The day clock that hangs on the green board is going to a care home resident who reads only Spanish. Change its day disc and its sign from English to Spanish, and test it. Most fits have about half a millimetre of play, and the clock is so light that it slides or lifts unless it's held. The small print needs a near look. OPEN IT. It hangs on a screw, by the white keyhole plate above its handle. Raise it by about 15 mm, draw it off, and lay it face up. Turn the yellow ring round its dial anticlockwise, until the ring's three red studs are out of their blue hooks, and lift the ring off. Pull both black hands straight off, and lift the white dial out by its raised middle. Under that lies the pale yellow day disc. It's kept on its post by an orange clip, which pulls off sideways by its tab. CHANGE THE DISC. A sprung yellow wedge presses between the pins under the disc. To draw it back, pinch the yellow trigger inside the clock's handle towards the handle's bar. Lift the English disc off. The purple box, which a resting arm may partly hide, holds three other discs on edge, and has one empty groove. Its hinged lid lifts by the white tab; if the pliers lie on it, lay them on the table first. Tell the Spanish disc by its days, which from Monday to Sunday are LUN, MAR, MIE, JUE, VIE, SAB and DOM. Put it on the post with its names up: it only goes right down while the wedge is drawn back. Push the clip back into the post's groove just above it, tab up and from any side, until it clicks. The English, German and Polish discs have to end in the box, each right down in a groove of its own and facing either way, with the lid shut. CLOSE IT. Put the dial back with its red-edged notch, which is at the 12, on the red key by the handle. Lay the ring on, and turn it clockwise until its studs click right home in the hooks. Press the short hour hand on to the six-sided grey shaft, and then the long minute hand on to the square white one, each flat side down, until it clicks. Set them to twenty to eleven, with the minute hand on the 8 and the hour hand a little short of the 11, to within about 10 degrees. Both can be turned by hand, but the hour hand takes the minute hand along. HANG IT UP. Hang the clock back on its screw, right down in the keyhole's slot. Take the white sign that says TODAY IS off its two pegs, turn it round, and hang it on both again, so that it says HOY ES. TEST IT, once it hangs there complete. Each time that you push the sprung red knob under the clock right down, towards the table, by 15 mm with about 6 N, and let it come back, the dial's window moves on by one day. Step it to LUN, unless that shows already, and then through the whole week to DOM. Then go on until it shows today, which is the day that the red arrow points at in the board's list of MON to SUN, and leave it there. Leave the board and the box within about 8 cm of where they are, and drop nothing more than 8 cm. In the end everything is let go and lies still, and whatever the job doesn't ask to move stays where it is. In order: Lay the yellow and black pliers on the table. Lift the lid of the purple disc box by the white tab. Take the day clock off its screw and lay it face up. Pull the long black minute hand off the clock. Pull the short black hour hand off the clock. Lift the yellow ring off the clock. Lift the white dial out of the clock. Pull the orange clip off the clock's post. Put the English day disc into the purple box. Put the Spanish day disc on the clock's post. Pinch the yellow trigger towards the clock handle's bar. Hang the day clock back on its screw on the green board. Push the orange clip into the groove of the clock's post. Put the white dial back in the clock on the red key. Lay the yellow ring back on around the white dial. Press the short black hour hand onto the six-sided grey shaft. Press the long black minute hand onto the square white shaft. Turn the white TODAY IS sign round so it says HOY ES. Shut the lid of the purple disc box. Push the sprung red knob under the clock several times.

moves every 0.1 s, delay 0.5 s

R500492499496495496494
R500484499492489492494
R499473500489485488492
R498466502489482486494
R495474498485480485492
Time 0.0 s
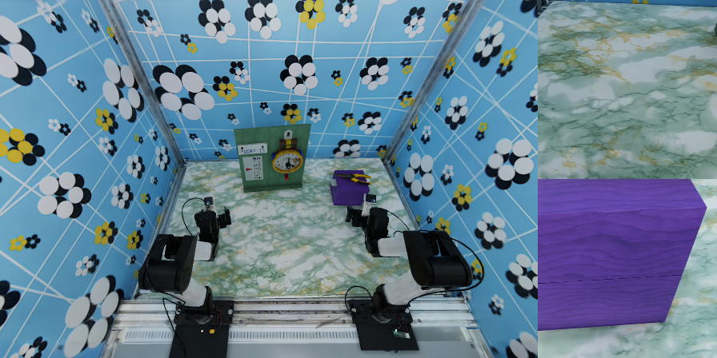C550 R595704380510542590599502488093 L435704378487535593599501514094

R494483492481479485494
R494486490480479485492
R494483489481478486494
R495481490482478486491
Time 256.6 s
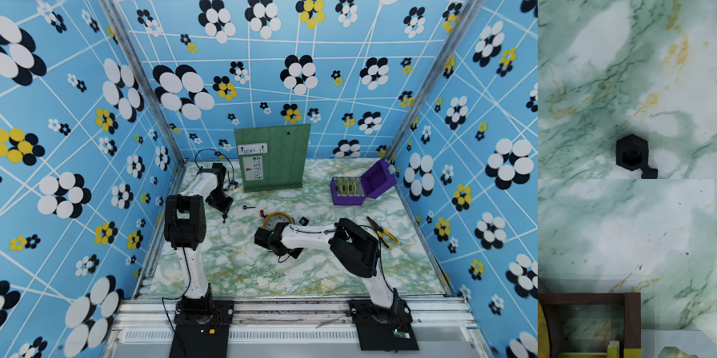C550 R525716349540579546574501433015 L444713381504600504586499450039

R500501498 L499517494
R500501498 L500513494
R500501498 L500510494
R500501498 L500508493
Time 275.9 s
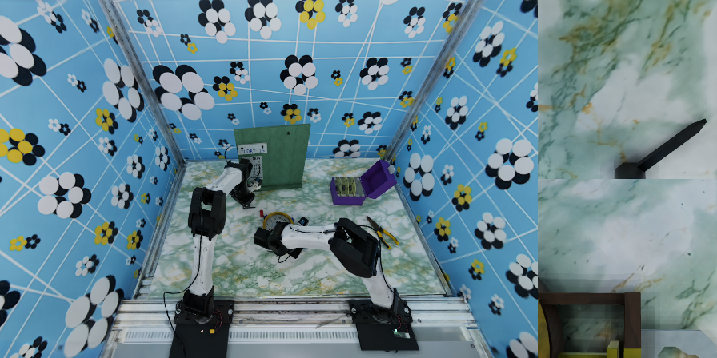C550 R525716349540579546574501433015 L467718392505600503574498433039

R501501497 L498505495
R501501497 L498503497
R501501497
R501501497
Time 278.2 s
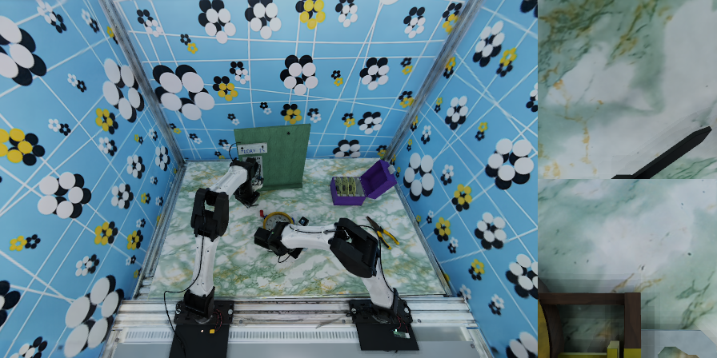C550 R525716349540579546574501433015 L472713388503600500586498448016

R501501497 L522486479501469498490
R501501497 L522487480502469498490
R501501497 L522487480502469498490
R501501497 L522486481503469498490
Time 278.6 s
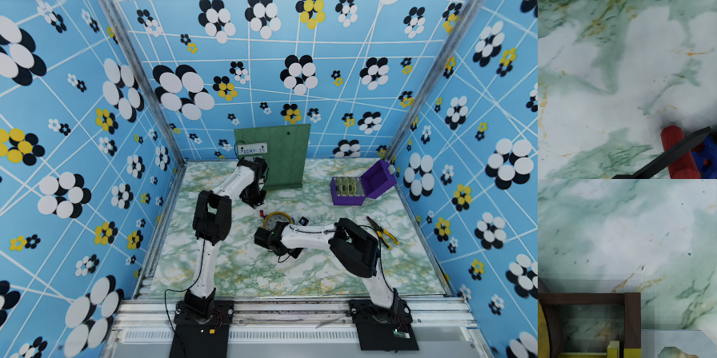C550 R525716349540579546574501433015 L480708383503600503596498473016

R501501497 L522485483503469498490
R501501497 L522486483503469498490
R501501497 L521487483503469498490
R501501497 L520487483503471498490
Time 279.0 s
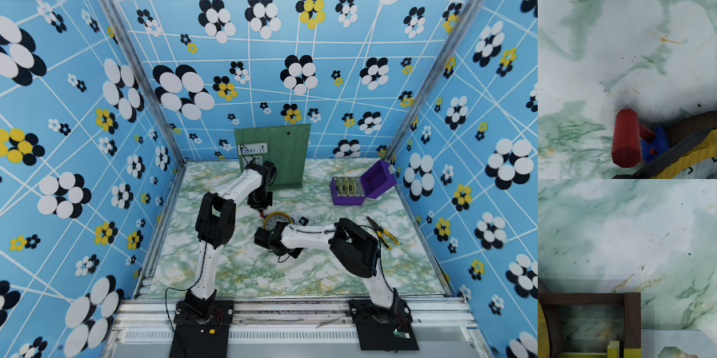C550 R525716349540579546574501433015 L487708378502600503600498498016

R501501497 L517487485503474498490
R501501497 L513486487502477498490
R501501497 L507486491502483498490
R501501497 L505486492502486498490
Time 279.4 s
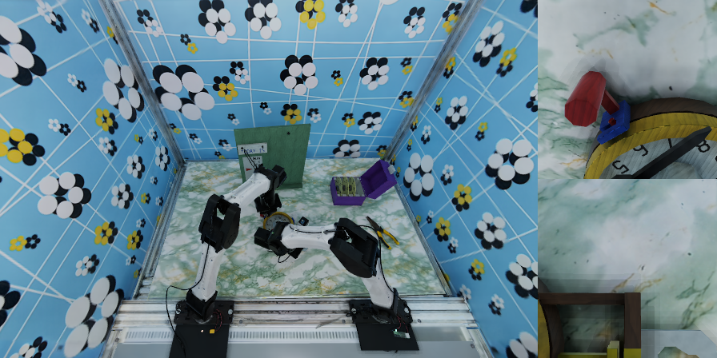C550 R525716349540579546574501433015 L495708372500600503596499528016

R501501497 L505486492502488498490
R501501497 L507486491502489498490
R501501497 L508486491502490498490
R501501497 L507486491502490498490
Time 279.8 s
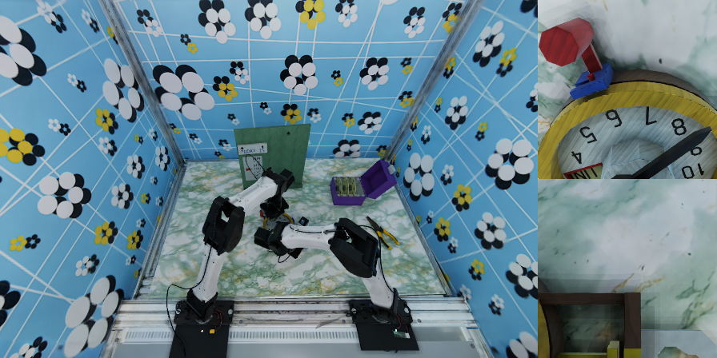C550 R525716349540579546574501433015 L501708368500600504587499550016

R501501497 L507486492502490498490
R501501497 L507486492502494497490
R501501497 L506486492501497497490
R501501497 L505486493501499497490
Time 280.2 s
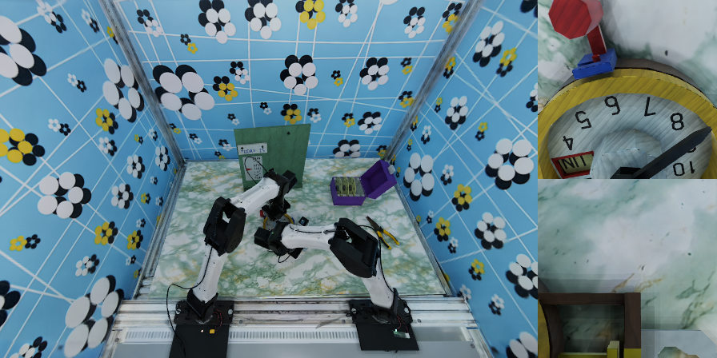C550 R525716349540579546574501433015 L503708366499600504580499560016

R501501497 L505486493501500496490
R501501497 L506486493501500496490
R501501497 L506486492501501496490
R501501497 L505488493500501497490
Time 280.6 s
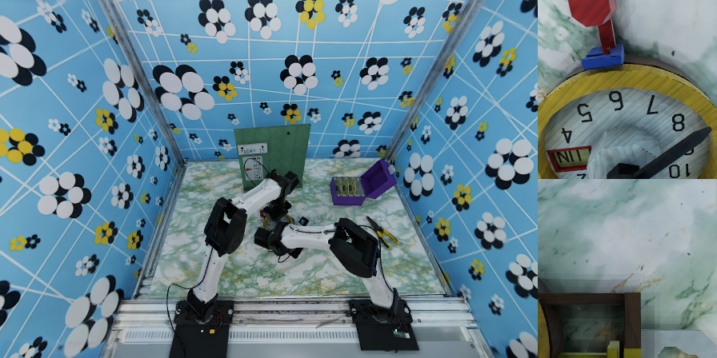C550 R525716349540579546574501433015 L503708366497600505575499566016

R501501497 L503493494
R501501497 L497499498
R501501497 L494503500
R501501497 L494503500
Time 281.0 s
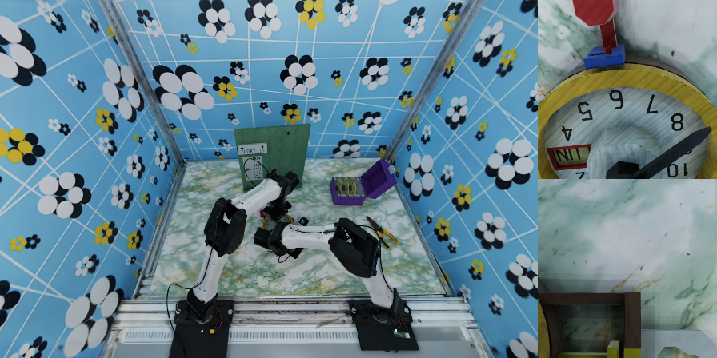C550 R525716349540579546574501433015 L504707366497600506574498567016

R501501497 L496502500
R501501497 L496502501
R501501497 L497502502
R501501497 L498502502
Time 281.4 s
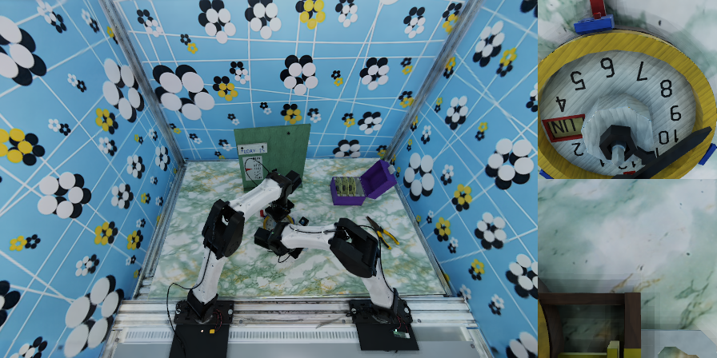C550 R525716349540579546574501433015 L507704364502600506575494566016

R501501497 L498501502
R501501497 L499501501
R501501497
R501501497
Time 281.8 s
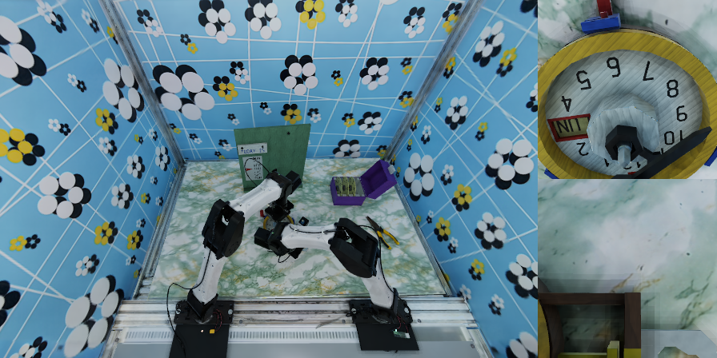C550 R525716349540579546574501433015 L506704363501600505575496566016

R501501497
R501501497
R501501497 L499503502
R501501497 L499505503500499500490
R501501497 L499505502
R501501497 L500504502
R501501497 L501504501
R501501497 L501504501
R501501497 L501504501
R501501497 L501504501
R501501497 L501504501
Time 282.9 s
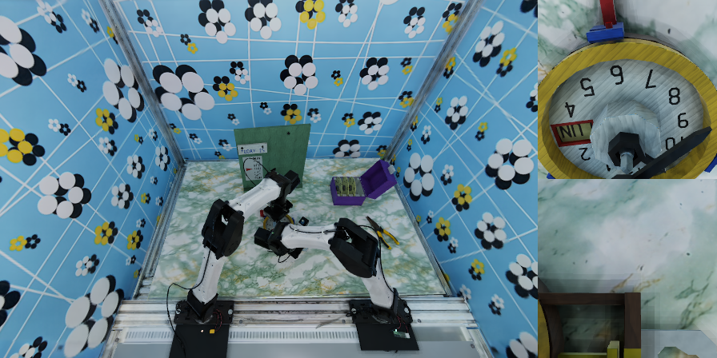C550 R525716349540579546574501433015 L505704364500600506574496567016

R500501497 L501504501
R501501497 L501503501
R501501497 L501503500
R501501497 L501502500
R501501497 L500502500
R501501497
R501501497
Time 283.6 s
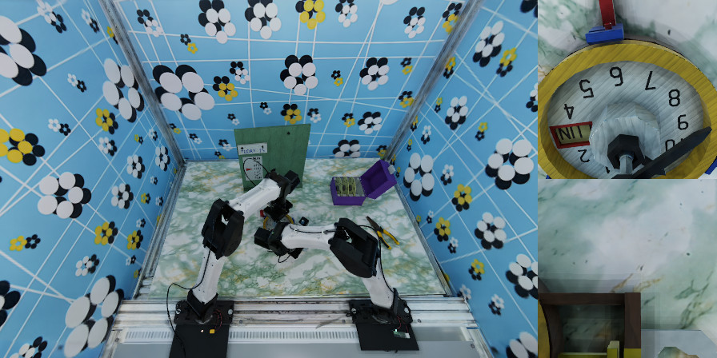C550 R525716349540579546574501433015 L505704364500600506574496567017

R501501497
R501501497
R501501497 L500503500
R501501497 L500506500
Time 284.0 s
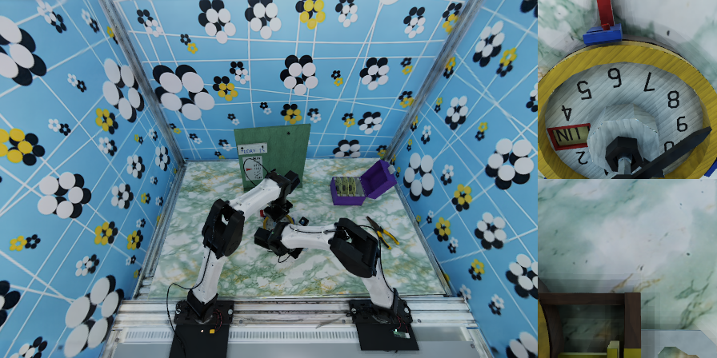C550 R525716349540579546574501433015 L505705364500600506574496567017

R501501497 L500508500
R501501497 L501510500
R501501497 L501507501
R501501497 L501509500
R500501497 L500512499
R501501497 L500512499
R501501497 L500512499
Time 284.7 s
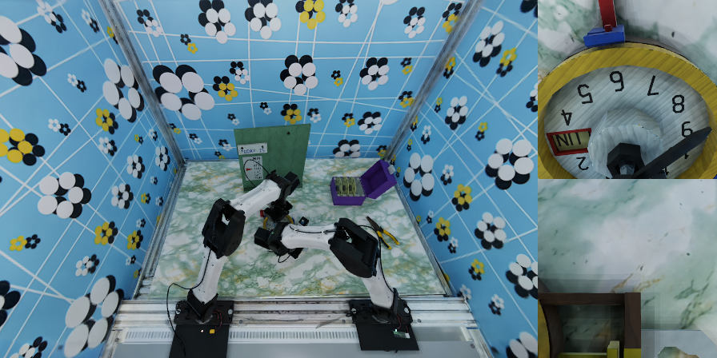C550 R525716349540579546574501433015 L505706364500600505574496567017

R501501497 L500512499
R501501497 L500512500
R501501497 L500512499
R500501497 L500512500
R500501497 L500512500
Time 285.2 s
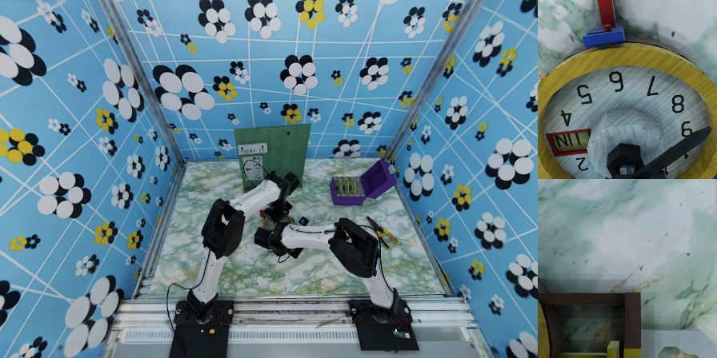C550 R525716349540579546574501433015 L505706364501600506574496567017

R501501497 L500512499
R501501497 L500512499
R500501497 L500507499
R500501497 L500500499
R500501497 L501498499
R501501497 L502497500
R501501497 L503497501
R501501497 L503497501
R501501497 L504497501
R500501497 L504497501
R500501497 L504497501
R501501497 L504496501
R501501497 L504496501
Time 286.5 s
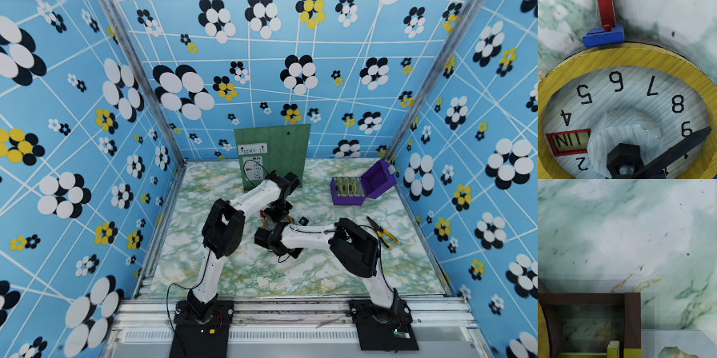C550 R525716349540579546574501433015 L505706364500600505574496567017

R500501497 L503496501
R500501497 L502497501
R500501497 L501499500
R501500497 L500502499
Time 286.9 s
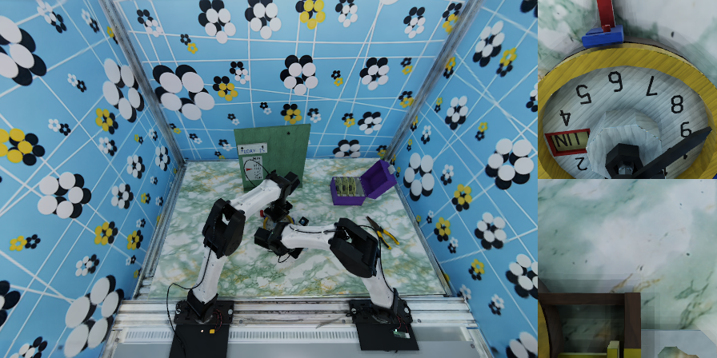C550 R525716349540579546574501433015 L505706364500600505574496567017

R501501497 L500503499
R501501497 L500500500
R501501497
R500501497
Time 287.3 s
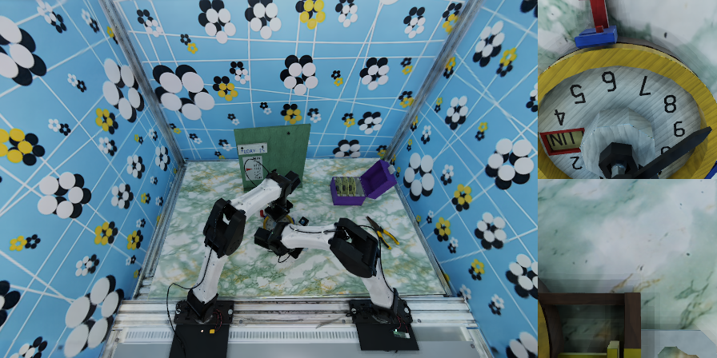C550 R525716349540579546574501433015 L506706365500600505574496568017

R500501497
R500500497
R501500497
R501501497
R501501497
R500501497
R500501497
R500501497
R501501497
R501501497 L500500498
R501501497 L499500496
R500501497 L499500496
R500501497 L499500496
R500501497 L499500496
R501501497 L499500496
R500501497 L499499497
R501501497 L499499498
R501501497 L499499498
R500501497 L499499498
R500500497 L500499498
R500501497
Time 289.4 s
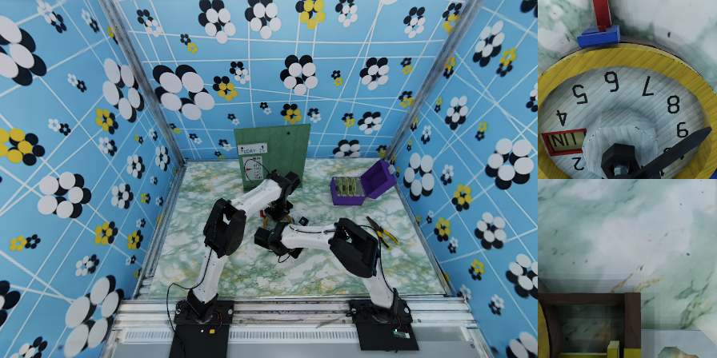C550 R525716349540579546574501433015 L505706365500600505574496567017

R500501497
R501501497 L500498501
R501501497 L500497501
R501501497 L500497501
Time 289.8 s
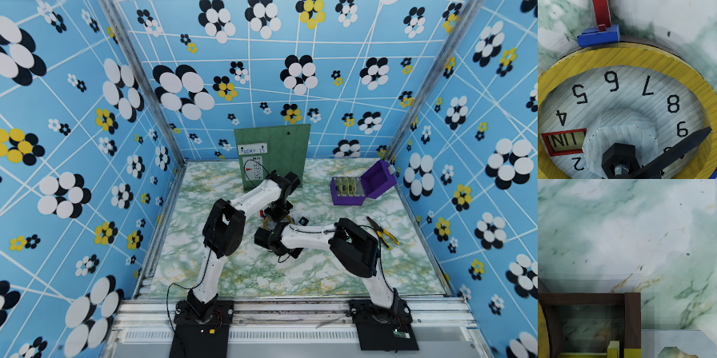C550 R525716349540579546574501433015 L505706364500600506574496567017

R500500497 L500498501
R500501497 L500498501
R501501497 L500498501
R501501497 L500498501
R500501497 L500498501
R500500497 L500498501
R501501497 L500498501
R501501497 L501498501
R501501497 L501498501
R501501497 L501498501
R501500497 L501498501
R500501497 L501499501
R501501497 L501499501
R500501497 L501499501
R501501497 L501500501
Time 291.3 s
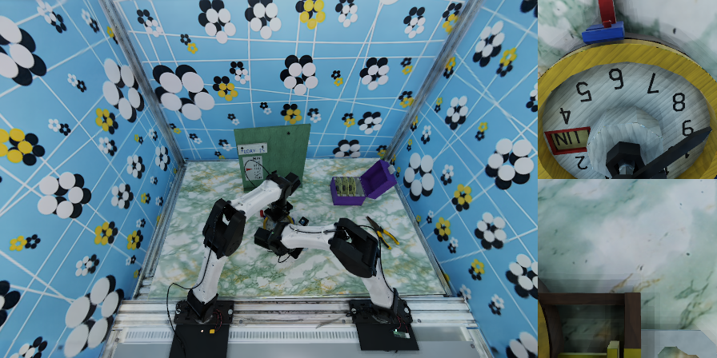C550 R525716349540579546574501433015 L505707364500600505574497567017

R501501497 L501501502
R500501497 L501502502
R500501497 L501502501
R501501497 L501502501
R501501497 L501503501
R501501497 L501503502
R500500497 L501503501
R501501497 L501503500
R500501497 L500504500
R501501497 L499504499
R501501497 L499504498
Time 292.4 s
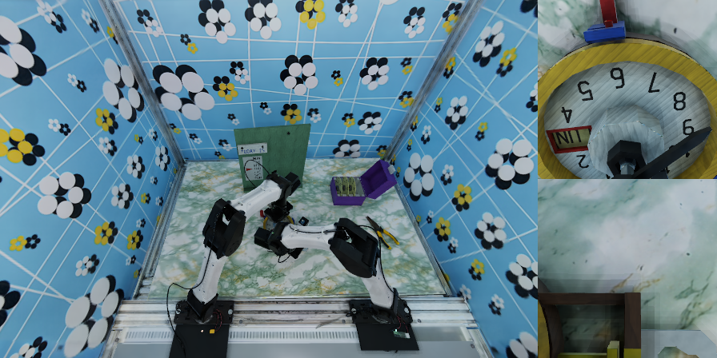C550 R525716349540579546574501433015 L505706364500600505574497567017

R501501497 L499503499
R501501497 L500502500
R501501497
R501501497
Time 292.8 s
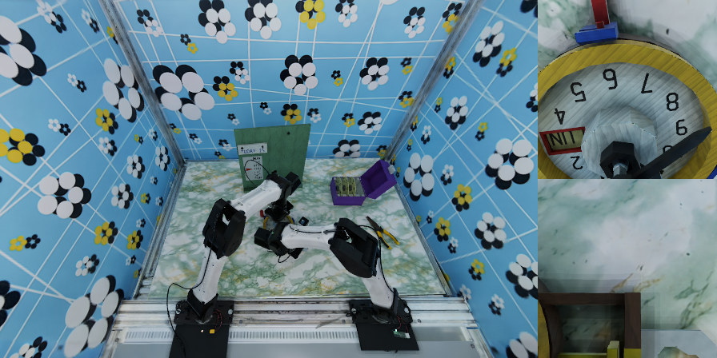C550 R525716349540579546574501433015 L506706364501600506574495567017

R501501497
R500501497
R500501497
R500501497
R501501497 L500503500
R501500497 L500506500
R501501497 L500508500
R500501497 L500510500
R500501497 L500509500
R500501497 L500507500
R501501497 L500506500
R501501497 L500505500
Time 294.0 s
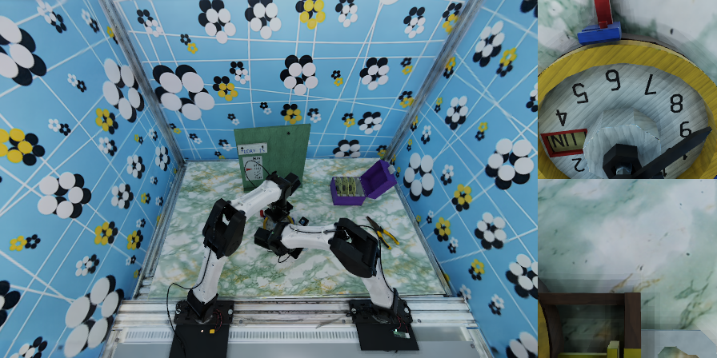C550 R525716349540579546574501433015 L505707364500600506574496567017

R500501497 L499505500
R500501497 L499505500
R500501497 L499504500
R500500498 L500504500
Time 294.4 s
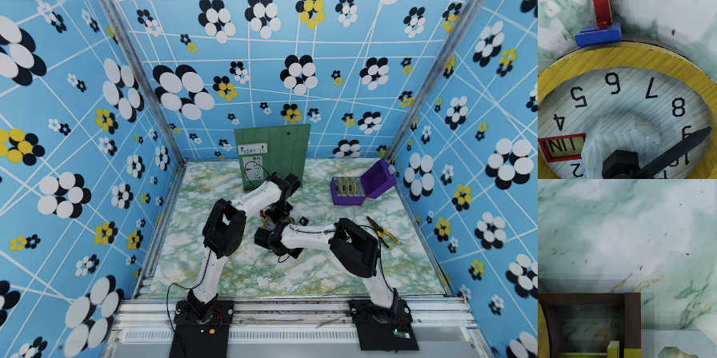C550 R525716349540579546574501433015 L505708364501600506574496567017

R500501498 L500503500
R500501497 L500503500
R500501497 L500503500
R500501497 L500502500
R500501497 L500502500
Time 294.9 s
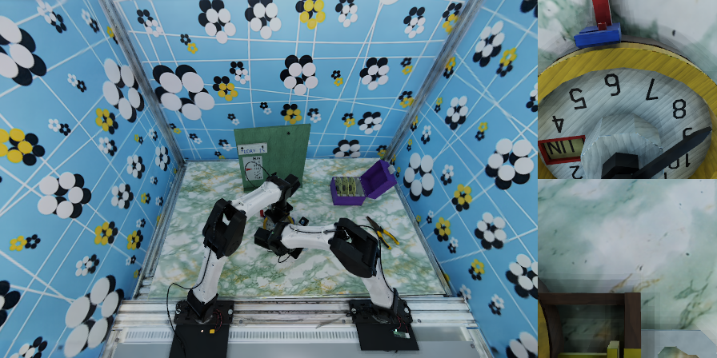C550 R525716349540579546574501433015 L506709364501600506574496567017

R500501498
R500501498
R500501497 L500501500500507500490
R500500497 L500500500500514500490
R500501497 L500499500500519500490
R500501497 L500499500500522500490
R500501498 L500499500500517500490
R500501498 L500499500500511500490
R500500497 L500499500500506500490
R500501497 L500499500500504500490
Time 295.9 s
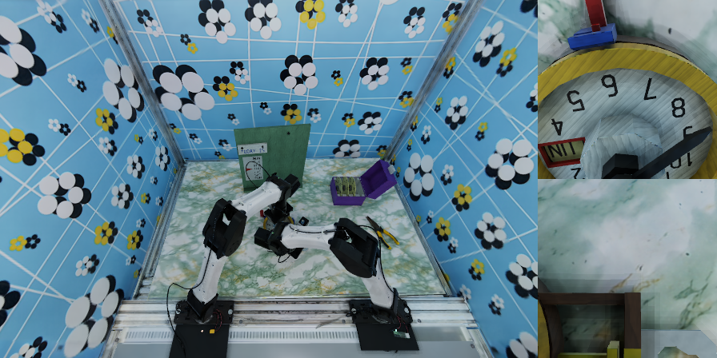C550 R525716349540579546574501433015 L506709364501600506578496562017

R500501497 L500499500500502500521
R500501497 L500499500500502500521
R500501498 L500499500500501500518
R500500498
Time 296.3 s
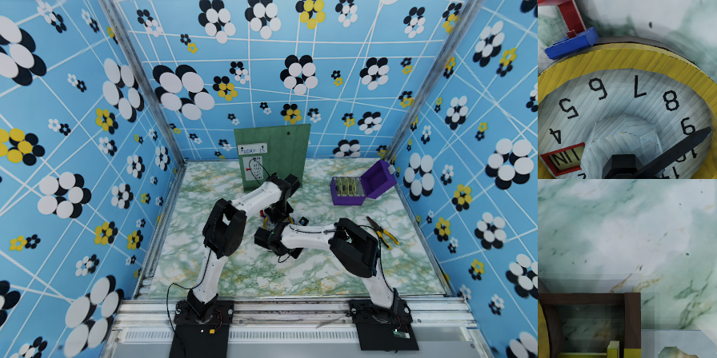C550 R525716349540579546574501433015 L506709364502600506586496551017

R500501497
R500501497
R500501497 L500490500
R500501497 L500482500
